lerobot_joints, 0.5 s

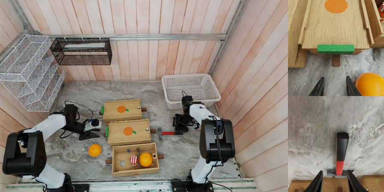R joints 0 99 64 -52 -18 90, 307 -256 48, 4 31 -95, -100 1 -4, 41. L joints 1 91 54 -49 45 86, 271 189 80, 4 -71 -71, -100 -7 1, 33. Camera -119 -62 882, 63 -1 -77, -2 -100 0
{"right_j1.pos": -0.3, "right_j2.pos": 99.4, "right_j3.pos": 63.7, "right_j4.pos": -52.0, "right_j5.pos": -17.9, "right_j6.pos": 89.8, "right_grip.pos": 44, "left_j1.pos": 0.9, "left_j2.pos": 91.5, "left_j3.pos": 54.0, "left_j4.pos": -49.2, "left_j5.pos": 45.4, "left_j6.pos": 85.7, "left_grip.pos": 35}

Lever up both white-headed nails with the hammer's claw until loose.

{"right_j1.pos": 0.3, "right_j2.pos": 102.5, "right_j3.pos": 60.1, "right_j4.pos": -47.4, "right_j5.pos": -17.9, "right_j6.pos": 91.2, "right_grip.pos": 45, "left_j1.pos": 0.9, "left_j2.pos": 91.5, "left_j3.pos": 54.0, "left_j4.pos": -49.2, "left_j5.pos": 45.4, "left_j6.pos": 85.7, "left_grip.pos": 37}
